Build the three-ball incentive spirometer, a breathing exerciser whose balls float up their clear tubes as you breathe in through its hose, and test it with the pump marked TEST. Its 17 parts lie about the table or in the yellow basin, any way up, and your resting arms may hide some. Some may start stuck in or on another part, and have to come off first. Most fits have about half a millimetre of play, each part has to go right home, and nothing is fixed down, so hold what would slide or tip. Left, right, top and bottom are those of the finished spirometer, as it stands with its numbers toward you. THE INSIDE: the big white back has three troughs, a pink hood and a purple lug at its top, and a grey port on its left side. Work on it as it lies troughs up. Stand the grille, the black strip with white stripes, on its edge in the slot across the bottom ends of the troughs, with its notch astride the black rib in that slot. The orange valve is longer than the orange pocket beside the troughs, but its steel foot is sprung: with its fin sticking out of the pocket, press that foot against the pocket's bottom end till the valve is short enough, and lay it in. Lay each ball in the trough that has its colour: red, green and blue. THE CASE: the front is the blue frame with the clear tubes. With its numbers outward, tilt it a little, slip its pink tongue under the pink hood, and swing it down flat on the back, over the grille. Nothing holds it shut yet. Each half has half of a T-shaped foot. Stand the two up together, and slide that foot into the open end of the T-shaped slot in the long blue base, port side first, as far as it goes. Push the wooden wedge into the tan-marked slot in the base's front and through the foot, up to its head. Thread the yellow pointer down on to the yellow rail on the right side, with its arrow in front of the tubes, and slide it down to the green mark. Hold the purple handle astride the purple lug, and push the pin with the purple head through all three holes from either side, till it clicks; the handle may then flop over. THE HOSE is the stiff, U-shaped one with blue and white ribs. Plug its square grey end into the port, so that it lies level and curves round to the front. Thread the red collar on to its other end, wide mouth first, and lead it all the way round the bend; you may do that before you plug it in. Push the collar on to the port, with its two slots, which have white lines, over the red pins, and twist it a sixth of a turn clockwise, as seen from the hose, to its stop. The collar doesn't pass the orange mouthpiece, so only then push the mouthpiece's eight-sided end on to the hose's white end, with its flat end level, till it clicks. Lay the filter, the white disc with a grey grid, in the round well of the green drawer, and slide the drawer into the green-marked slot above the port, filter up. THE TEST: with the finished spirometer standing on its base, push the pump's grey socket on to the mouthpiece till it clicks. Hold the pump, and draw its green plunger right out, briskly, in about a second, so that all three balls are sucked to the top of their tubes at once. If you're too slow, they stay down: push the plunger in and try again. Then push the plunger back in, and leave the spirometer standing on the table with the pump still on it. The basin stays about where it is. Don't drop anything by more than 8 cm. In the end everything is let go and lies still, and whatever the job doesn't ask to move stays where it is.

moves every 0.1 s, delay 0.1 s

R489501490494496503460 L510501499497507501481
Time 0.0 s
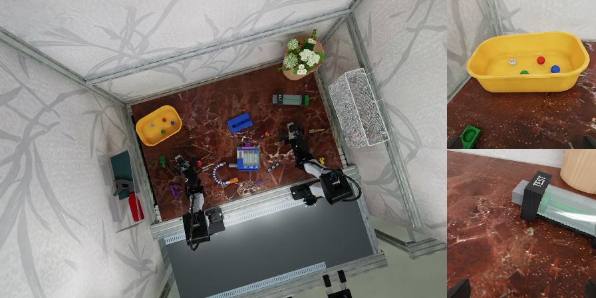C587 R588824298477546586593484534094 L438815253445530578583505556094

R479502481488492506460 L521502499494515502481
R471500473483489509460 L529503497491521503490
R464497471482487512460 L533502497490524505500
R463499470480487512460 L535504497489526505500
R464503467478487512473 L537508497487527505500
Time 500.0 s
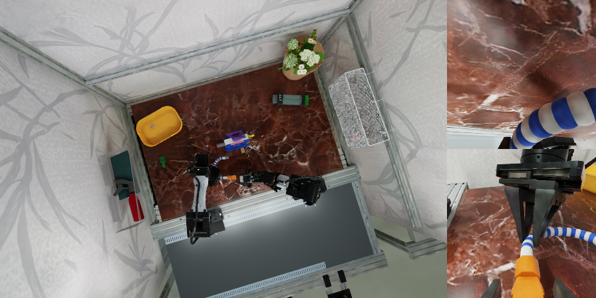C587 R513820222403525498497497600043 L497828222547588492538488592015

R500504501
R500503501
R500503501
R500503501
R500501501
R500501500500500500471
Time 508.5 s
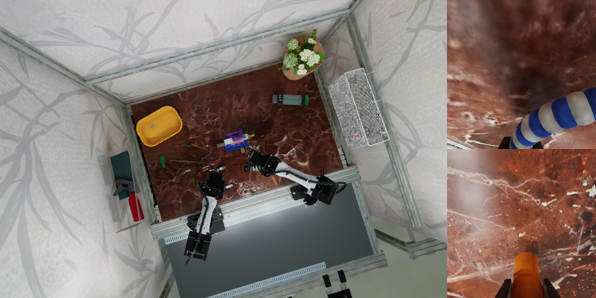C587 R556830240503600503479498598025 L501835206527596502510495599015

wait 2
R499504500 L499504499
R499507499 L499508499
R499507499 L499508500
R500510499 L500508502
R501512498501500501490 L500507504
R502513498 L500507504500499500490
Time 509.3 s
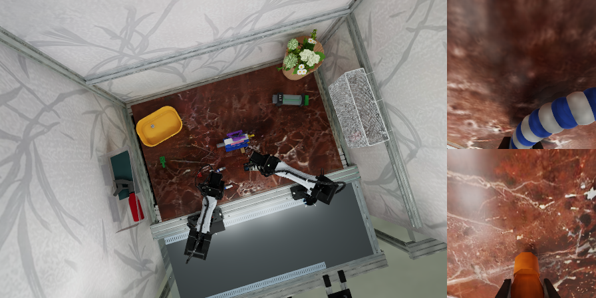C587 R556831240503600503479497598025 L501838205527596502510495599015

R502513497 L500505503
R501511498 L500503503
R501510498 L500502503
R502508498 L500502502
R503507497 L499502502
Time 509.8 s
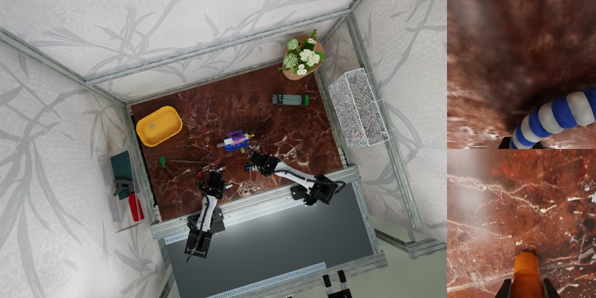C587 R556834240502600504479497598025 L501839206527596502510495599015

R503506497
R503506497
R503506497
R503505497
R501503498
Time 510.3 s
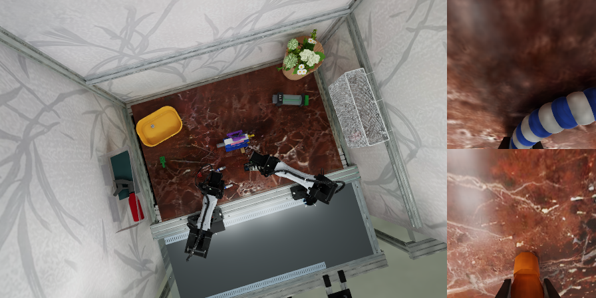C587 R556835240502600504479497598025 L501839206527596502510495599015

R502502499
R502502499
R503502499
R503502499
R503502499
R503502499
R503502499
R503502499
R503502499
R502502499 L500499500500500500516
R501501499 L500499500500500500516
R501501499500500500518 L500499500500500500513
R501501500500500500518
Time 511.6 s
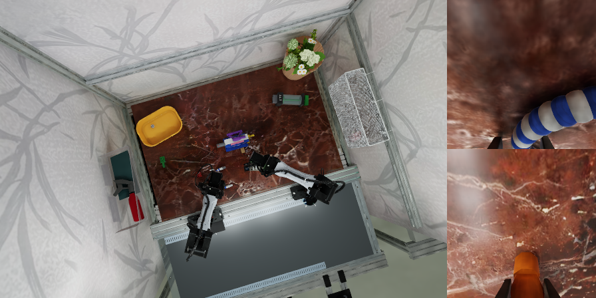C587 R556835240502600504479497598027 L501839206527596502510495599029

R500500500500500500513
R497497501
R496496502
R497497502
R497497502 L498493500
R497497502 L496486500
R497490502 L494475501
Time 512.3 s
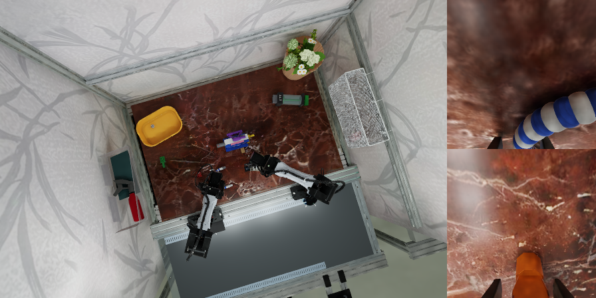C587 R557836240503600504479497598042 L501839206527596501510496599029

R497483501 L493467503
R499474500 L493470503504507500507
R502467499 L493477501505512501507
R504462498 L495487500507518502500
R505459497 L496493503510522502500
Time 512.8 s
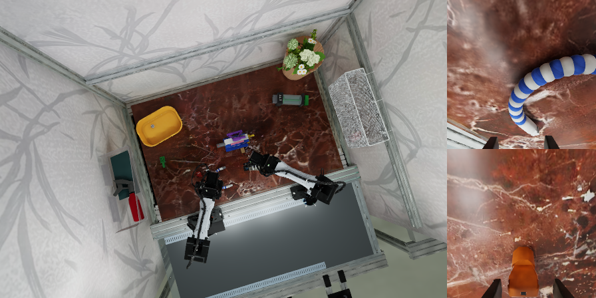C587 R555830241502600504479496598042 L498829207527596504514492599035

R506470497 L497496507513524503500
R507482496 L497497510514525503500
R508492496 L497498512515525503500
R506494497 L497499513516526503500
R504494498 L497500513517526502500
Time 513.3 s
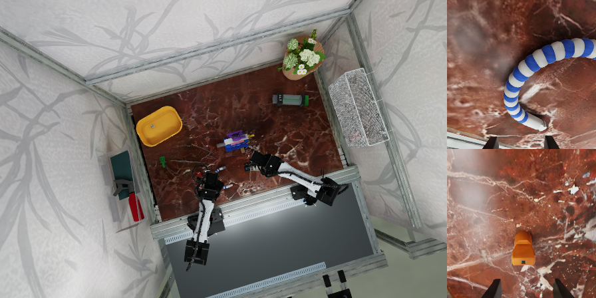C587 R555822240502600504479497598042 L496828208527596508540481590035

R503494498 L498500513517526502500
R502494499 L498500513517526502500
R501495499 L499500514517526502500
R501498500 L499499515518526502500
L499499515518527502500
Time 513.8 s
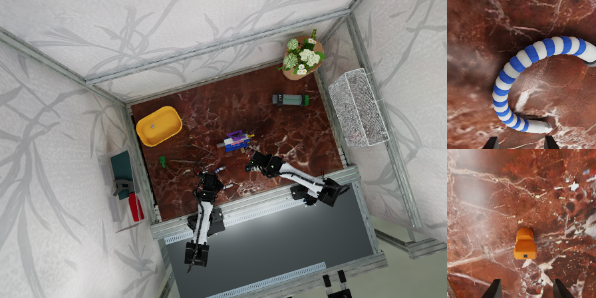C587 R556821240502600504479497598042 L494829211528595515564470571035

L500498516518527502500
L501498515518527501500
L502498515518527501500
L502497515519527501500
L503496516519528501500
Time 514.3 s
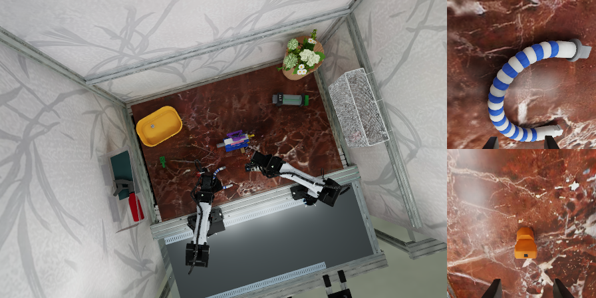C587 R556821240502600504479497598042 L492830213531593521581463545035

L503496516519528500500
L503496517519528500500
L503497516519528500500
L504497515519528500500
L504498515519528500500
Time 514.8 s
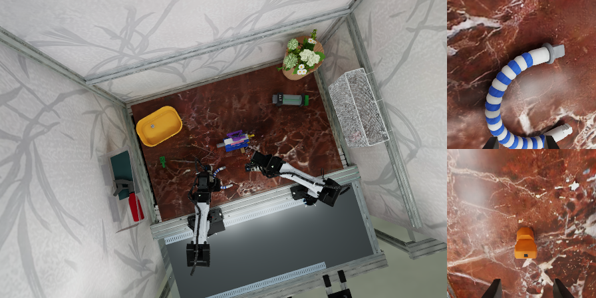C587 R556821240502600504479497598042 L490830217537589526590459512035

L504498515519529500500
L504497515519529501500
L505497515519529501500
L505496515519529500500
L505496515519528500500
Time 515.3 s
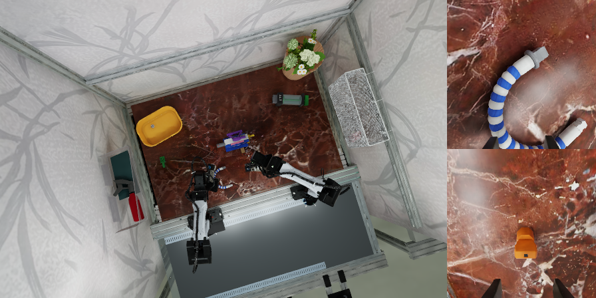C587 R556821240502600504479497598042 L489831221543586527590462479035

L504494516520528500500
L505492518521528500500
L504491519521528500500
L504490521522529499500
L504489521522529499500
